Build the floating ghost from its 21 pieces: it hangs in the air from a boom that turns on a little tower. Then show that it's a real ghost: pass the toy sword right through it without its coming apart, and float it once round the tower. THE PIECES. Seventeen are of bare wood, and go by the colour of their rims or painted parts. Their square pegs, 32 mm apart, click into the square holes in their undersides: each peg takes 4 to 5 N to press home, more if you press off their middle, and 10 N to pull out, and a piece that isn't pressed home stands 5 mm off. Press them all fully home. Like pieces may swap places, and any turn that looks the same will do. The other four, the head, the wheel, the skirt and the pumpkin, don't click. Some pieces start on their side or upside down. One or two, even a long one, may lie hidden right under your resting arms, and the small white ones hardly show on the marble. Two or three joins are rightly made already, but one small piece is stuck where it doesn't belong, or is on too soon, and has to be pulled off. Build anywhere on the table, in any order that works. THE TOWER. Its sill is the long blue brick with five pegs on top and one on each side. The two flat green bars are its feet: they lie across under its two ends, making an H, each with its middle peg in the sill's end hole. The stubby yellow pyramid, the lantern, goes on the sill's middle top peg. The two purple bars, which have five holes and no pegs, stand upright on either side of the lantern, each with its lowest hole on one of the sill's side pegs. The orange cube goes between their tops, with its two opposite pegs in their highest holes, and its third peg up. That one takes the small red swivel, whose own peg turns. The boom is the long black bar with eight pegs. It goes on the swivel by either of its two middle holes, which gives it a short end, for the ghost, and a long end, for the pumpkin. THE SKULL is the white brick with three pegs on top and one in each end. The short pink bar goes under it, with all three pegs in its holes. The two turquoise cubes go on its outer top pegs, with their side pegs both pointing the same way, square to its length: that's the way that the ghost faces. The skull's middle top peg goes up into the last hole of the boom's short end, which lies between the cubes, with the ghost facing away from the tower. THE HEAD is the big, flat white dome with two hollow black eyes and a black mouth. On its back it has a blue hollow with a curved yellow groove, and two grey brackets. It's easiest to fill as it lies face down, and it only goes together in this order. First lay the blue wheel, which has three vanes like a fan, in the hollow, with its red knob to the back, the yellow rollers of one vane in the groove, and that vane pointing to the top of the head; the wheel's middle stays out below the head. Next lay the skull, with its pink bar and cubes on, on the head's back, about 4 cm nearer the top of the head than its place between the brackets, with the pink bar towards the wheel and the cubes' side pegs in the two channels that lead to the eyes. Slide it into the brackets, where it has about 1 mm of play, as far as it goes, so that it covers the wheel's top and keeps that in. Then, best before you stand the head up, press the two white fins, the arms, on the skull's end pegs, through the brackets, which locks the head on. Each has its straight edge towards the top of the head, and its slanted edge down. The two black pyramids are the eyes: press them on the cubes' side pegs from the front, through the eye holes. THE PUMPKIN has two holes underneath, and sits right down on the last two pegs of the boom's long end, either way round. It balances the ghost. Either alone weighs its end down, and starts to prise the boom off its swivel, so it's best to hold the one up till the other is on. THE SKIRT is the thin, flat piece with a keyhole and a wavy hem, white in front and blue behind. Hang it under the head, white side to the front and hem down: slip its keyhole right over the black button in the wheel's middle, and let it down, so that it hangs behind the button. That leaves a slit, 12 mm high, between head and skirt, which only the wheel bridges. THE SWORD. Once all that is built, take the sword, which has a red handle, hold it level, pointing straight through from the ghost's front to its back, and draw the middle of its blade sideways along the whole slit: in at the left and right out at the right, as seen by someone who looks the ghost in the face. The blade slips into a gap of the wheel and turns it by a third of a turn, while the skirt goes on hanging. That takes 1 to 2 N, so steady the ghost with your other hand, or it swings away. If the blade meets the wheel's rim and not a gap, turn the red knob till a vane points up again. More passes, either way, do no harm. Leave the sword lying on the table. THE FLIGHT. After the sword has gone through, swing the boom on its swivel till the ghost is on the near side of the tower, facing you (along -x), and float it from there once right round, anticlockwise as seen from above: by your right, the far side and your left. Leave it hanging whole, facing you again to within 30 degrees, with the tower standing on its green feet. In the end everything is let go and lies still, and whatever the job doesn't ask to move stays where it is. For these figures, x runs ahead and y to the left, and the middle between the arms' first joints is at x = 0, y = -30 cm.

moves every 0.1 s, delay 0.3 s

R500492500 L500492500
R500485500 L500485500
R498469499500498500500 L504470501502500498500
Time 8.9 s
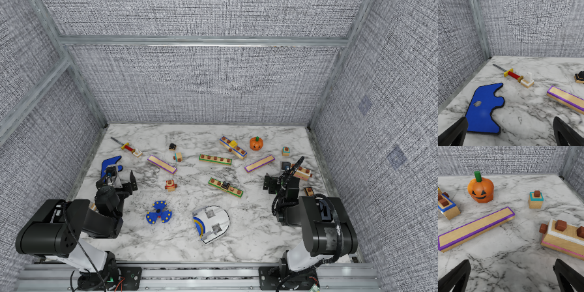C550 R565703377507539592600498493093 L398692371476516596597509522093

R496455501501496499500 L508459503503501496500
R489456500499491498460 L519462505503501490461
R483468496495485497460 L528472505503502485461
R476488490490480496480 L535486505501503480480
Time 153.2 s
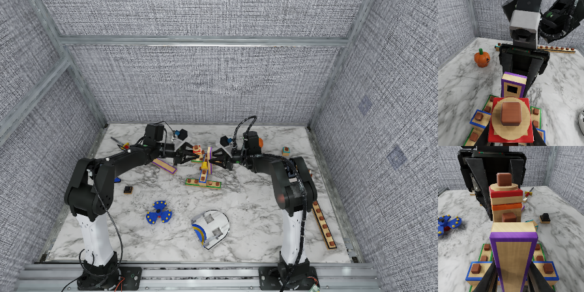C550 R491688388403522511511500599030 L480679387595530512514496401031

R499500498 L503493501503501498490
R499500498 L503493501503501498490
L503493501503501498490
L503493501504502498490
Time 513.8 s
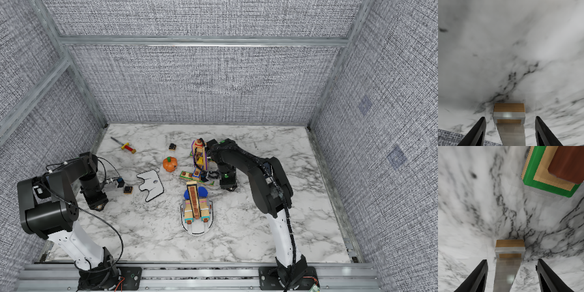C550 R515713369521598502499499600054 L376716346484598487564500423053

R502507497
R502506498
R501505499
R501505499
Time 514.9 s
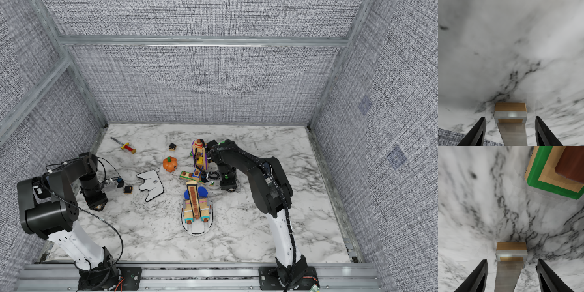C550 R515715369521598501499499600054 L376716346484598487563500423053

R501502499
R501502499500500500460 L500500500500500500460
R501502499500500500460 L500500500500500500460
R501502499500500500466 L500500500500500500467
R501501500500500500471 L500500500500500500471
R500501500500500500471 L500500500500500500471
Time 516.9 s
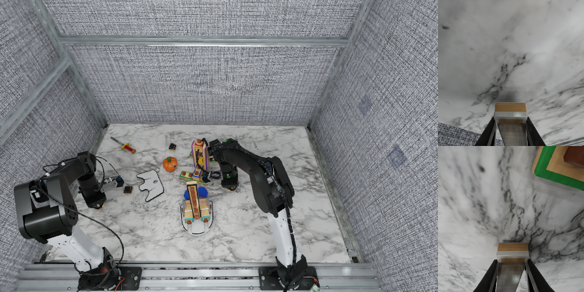C550 R516713367516599496501504600030 L378712344488599490564500423030

R482485487498501531490 L547492508522504476490
R479484489499500532490 L547490510522504475490
R478482491501500533490 L548488510522505474490
R478481491502500533490 L548487511522506474490
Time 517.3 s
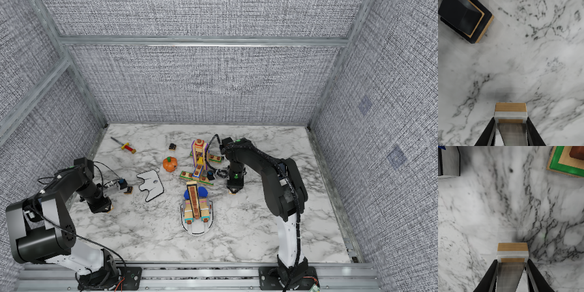C550 R517711362493599488504512599030 L390711341506600505563500422030

R478480491503499534490 L549486510522507473490
R478479492504499534490 L549485509521508473490
R478479493505498535490 L550484510521509473490
R478478493506498535490 L550483510521510472490
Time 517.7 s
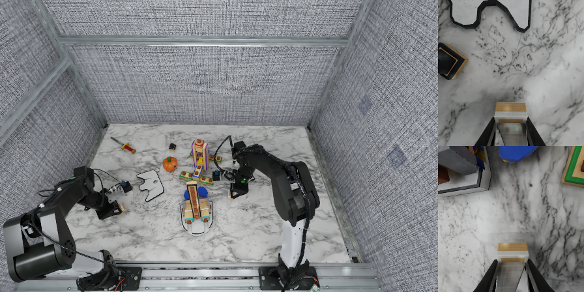C550 R515712356467593484504518598030 L403711339528594518560498420030

R478477493506498535490 L550481509521511472490
R479476494507498535490 L550480509521512472490
R480475494508498535490 L550478508521513472490
R481475494510497536490 L550478507520514471490
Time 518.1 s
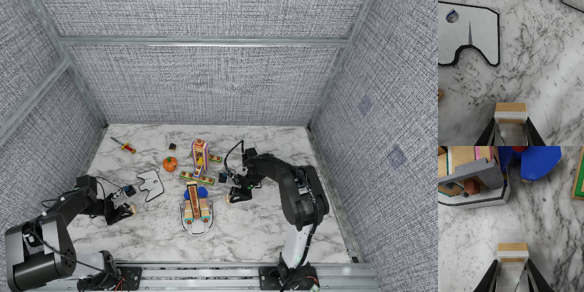C550 R513712352443580484500520598030 L415711338549583527555494417030

R482474494511497536490 L549477507519515471490
R482473494512497536490 L548478506517515471490
R483472495512497536490 L547477504517515471490
R484473495512496534490 L546477503516516470490
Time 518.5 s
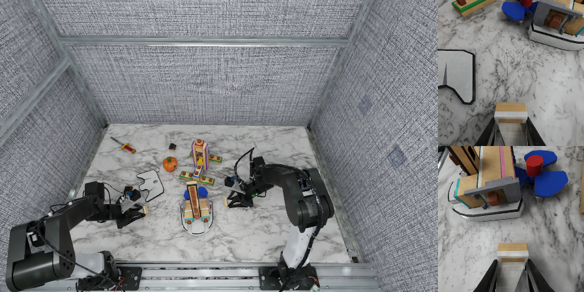C550 R510712347423562485496518598030 L428711337569566530545494411030

R485474496512496532490 L543476503515516471490
R488478499510497525490 L531476505513512477490
R487484499507497519490 L528475505513511479490
R486486501505498515490 L526476504512510481490
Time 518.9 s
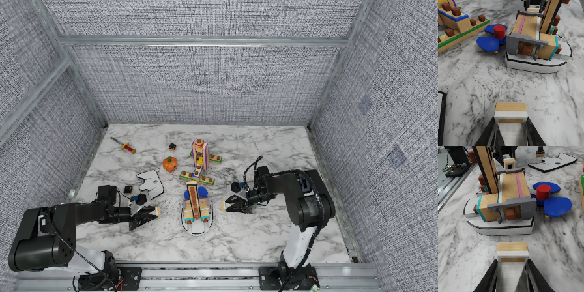C550 R508710343409539488491510599030 L441711336585546524530493405030

R486489500503497512490 L525480501509511482490
R488489500502497510490 L520480501508509485490
R489489501502497508490 L516480504508507487490
R491489500501497507490 L515483502507506489490
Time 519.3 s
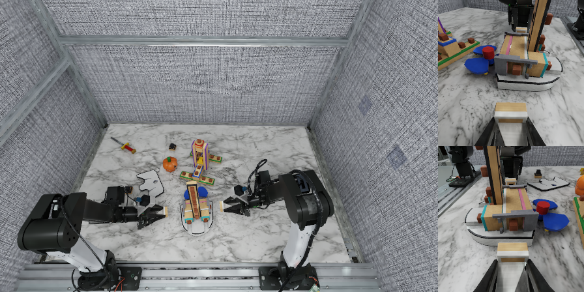C550 R505709342404527490491502600030 L448710336593532519521496402030

R491491498500497506490 L515486500506507490490
R492492498500497505490 L514486500506506491490
R492493497500497505490 L512485501506506492490
R493492497500497504490 L511486500506506493490
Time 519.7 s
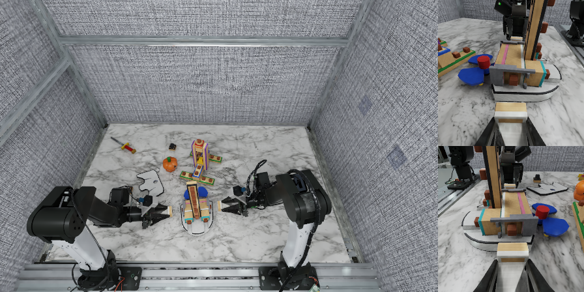C550 R503709343403523491491500600030 L452710337595526516518496402030

R494492497499497504490 L511487500506506493490
R495491497499497504490 L509488499505505494490
R496492497500497504490 L507488498505505494490
R496492497500497504490 L505487498505505495490
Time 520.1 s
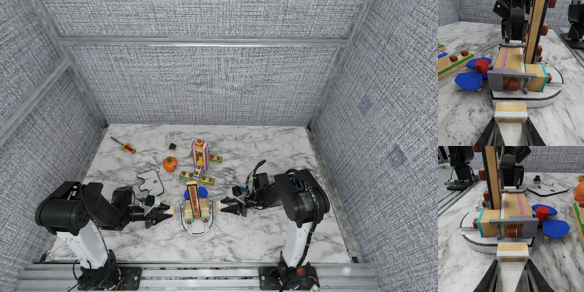C550 R503709343403523491490499600030 L455710337596523516517497401030

R496492497500497504490 L505488498505505495490
R496492497500497504490 L505489497504505496490
R496492497500497504490 L505489496504505496490
R496492497500497504490 L505489496504505496490
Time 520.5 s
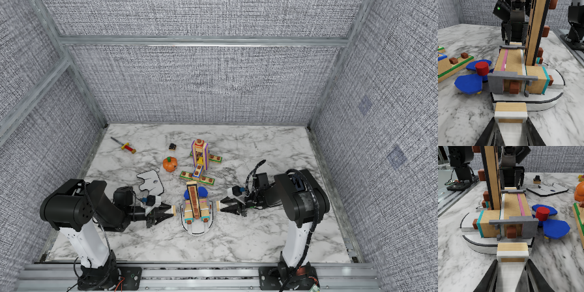C550 R502709343403523491491500600030 L455710338596521516517498401030

R496493497500497504490 L505489496503505496490
R497494498500498503490 L505489496504505496490
R498496499 L505489496504505496490
R499498499 L505489496504505496490
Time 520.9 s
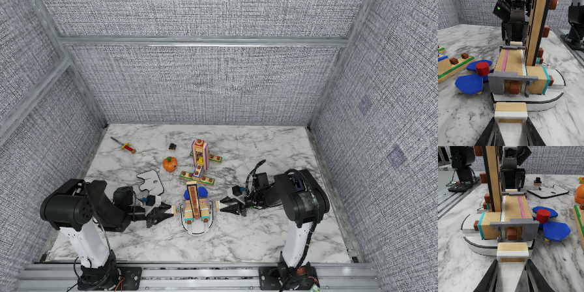C550 R502708342403521490489499599030 L456710338596521516517498401030

L505489496504505496490
L505489496504505496490
L504490497503505496490
L503492498502504497490
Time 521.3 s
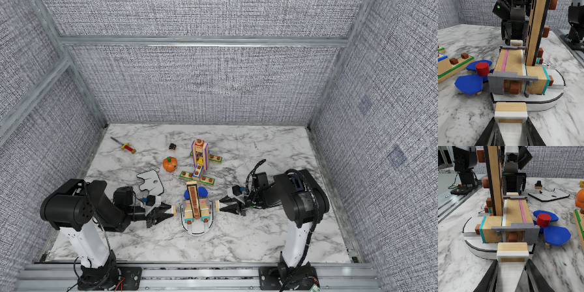C550 R501707342403519489489499599030 L456709338596521516517498401030

L501494499502502498490
L501495500
L501496501
L501496500
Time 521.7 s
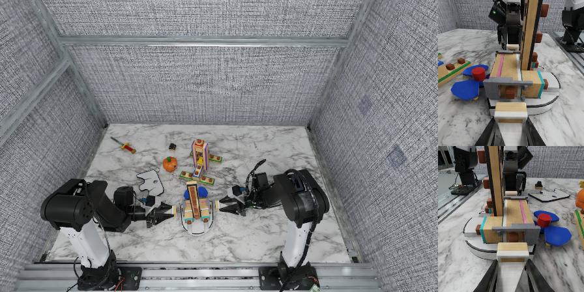C550 R501707342402519489488499599030 L456708337597519513514499401030

L501497500
L501497500
L500497500
L500497500
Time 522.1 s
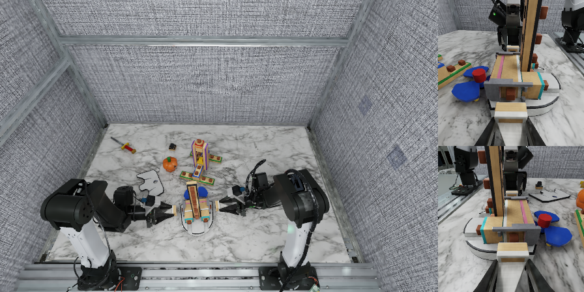C550 R501707342402519488488499599030 L457707337597518513513500401030

L500497499
L501498499
R499499503 L502498502
R497498506502500500490 L504498504501501501490
R496500507 L506499504
R496501507502500499490 L507499505
R497502505 L507499507502500502490
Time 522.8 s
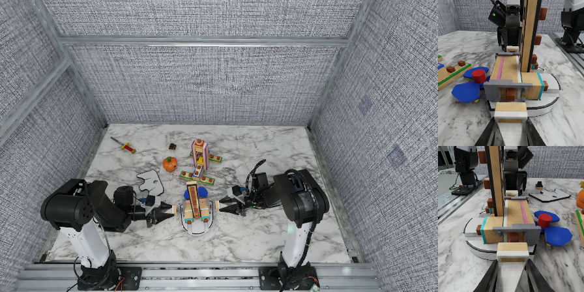C550 R501707342402519488488499599030 L457707337598518513513500401030

R498502503500501498490 L507500509502499503490
R499502503 L505501510502498503490
R500502504 L502502509501497503490
R500502504 L500503508500497503490
